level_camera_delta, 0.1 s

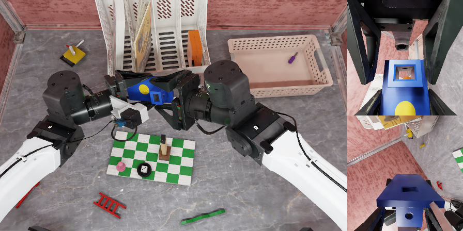R -38 554 306, -82 38 43, 11 84 -53, 60. L -61 583 334, 90 15 41, 11 83 -55, 64. Camera 847, -1 91 42, 100 1 0

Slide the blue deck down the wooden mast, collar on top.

R501505498499500499501 L499499499501500500459
